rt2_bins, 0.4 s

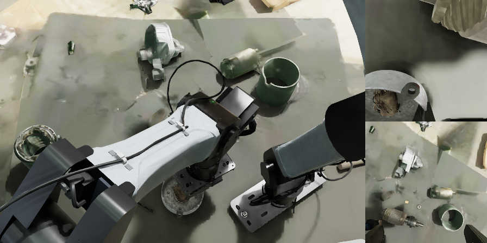R 273 -277 304, 45 -1 -89, 1 -100 2, 92. L 96 -102 34, -1 1 -100, -4 -100 -1, 3. Camera -76 53 704, 40 -26 -88, -54 -84 1

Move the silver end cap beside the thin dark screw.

0 128 128 128 128 128 128 0 128 128 126 128 128 128 199
